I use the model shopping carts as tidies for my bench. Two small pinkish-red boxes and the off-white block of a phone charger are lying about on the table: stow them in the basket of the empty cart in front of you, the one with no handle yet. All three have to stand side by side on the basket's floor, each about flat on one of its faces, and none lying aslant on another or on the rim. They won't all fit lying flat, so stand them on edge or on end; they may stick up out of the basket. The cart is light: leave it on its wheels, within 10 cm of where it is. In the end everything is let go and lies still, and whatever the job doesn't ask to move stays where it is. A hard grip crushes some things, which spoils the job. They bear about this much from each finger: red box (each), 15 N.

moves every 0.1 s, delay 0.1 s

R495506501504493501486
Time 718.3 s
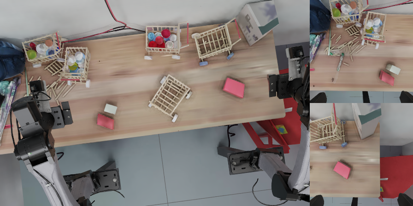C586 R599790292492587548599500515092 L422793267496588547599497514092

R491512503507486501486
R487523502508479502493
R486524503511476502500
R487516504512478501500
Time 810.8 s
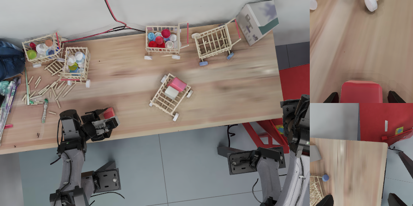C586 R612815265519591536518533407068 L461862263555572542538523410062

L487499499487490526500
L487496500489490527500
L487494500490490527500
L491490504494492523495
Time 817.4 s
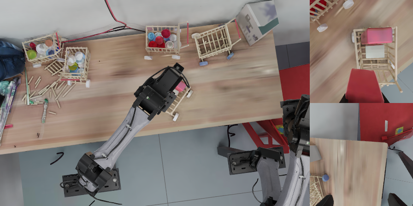C586 R612815265519591536518533407069 L506822281514597519580500441032

L510503493497497501500
L510504493497498501500
L508503495497498501500
L507503495497498502500
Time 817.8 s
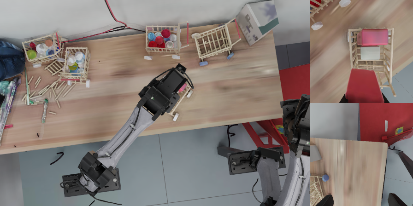C586 R612815265519591536518533407069 L509824280513598517582499443032

L508504496497498502500
L508503495497498501500
L505500496
L503498497
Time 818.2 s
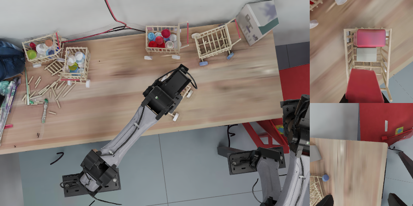C586 R612815265519591536518533407069 L511826279512598515583498444032

L502497498
L502497497
L502497497
L501498497
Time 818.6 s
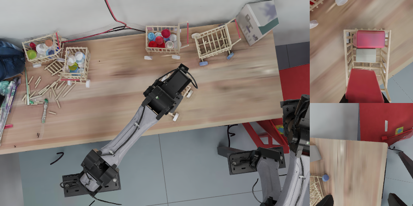C586 R612815265519591536518533407069 L512826280513598516583498445032

L500500496
L498501496
L498501497
L498500498
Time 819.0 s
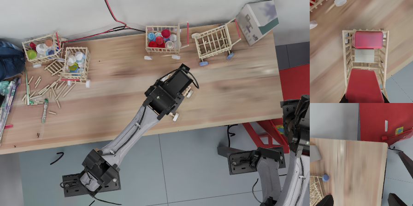C586 R612815265519591536518533407069 L512826279512598515583498445032

hold
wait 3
L501500500502500500500
L502500500504501499500
L503505499504501499500
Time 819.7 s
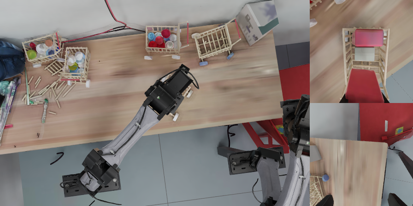C586 R612815265519591536518533407069 L512826278512598515583498444032

L501510498503501499500
L501512502505500498500
L502512506506500497500
L502512507507499496500
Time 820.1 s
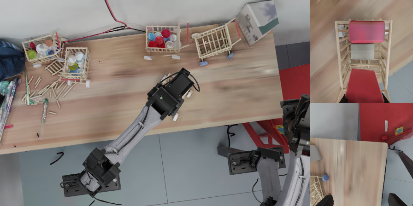C586 R612815265519591536518533407069 L511833276508599511582499443032

L503510507507499495500
L503503507508499495500
L503501508508500495500
L503499507508500495500
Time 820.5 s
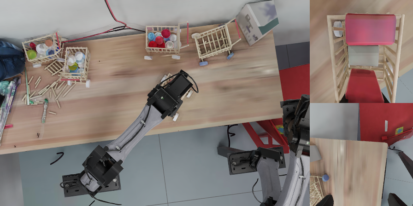C586 R612815265519591536518533407069 L511840276508599511583499444032

L502498506507500496500
L502498506507500496500
L502498506507500496500
L501499505506500497500
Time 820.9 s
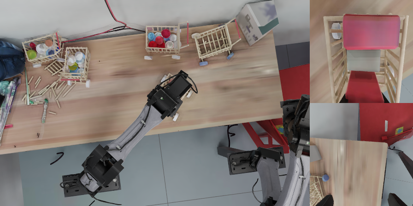C586 R612815265519591536518533407069 L511843276509599511583499444032

L501496505506500497500
L501495505506500497500
L499497503505500498500
L498498501504500498500
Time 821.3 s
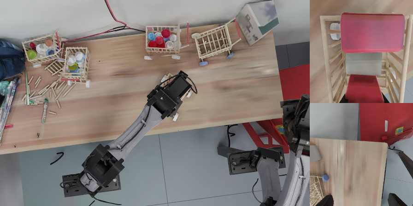C586 R612815265519591536518533407069 L511845276509599511583499444032

L498496502505500498500
L499494503505500498500
L500493504505500497500
L500493504505500498500
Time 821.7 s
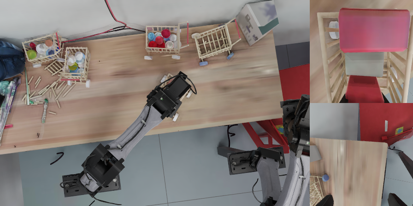C586 R612815265519591536518533407069 L511845275509599511583499444032

L500493504505500498500
L500493504505500498500
L500493503505500498500
L501494503504500498500
L501496502
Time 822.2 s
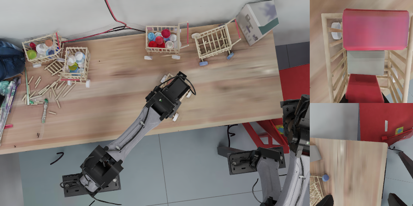C586 R612815265519591536518533407069 L510844276510598514583500444032

L501499502
hold
hold
hold
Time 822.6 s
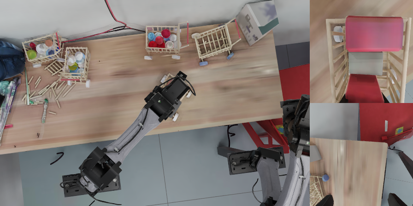C586 R612815265519591536518533407069 L511843277511598516583500444032

hold
L500502500
L501503501
L500505500
L500506499
L499506499
L500503500
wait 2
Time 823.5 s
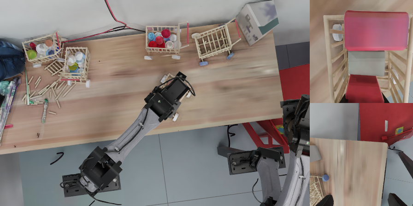C586 R612815265519591536518533407069 L510845276510598515583500444032

L501501501500500500512
L501500501500500500512
L501500501500500500508
hold
